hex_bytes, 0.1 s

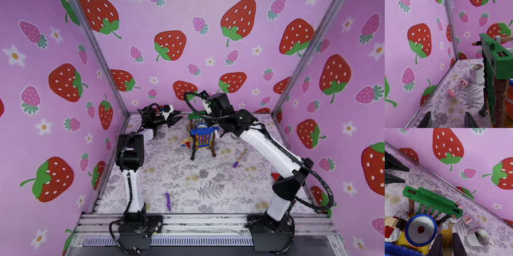R 78 519 533, -20 53 82, 83 -35 43, 11. L -79 662 653, 94 0 35, 34 22 -91, 34. Camera 882, -1 77 64, 100 1 0

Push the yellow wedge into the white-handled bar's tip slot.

84584989B7BC8818A5FFF800800800800800800A2C
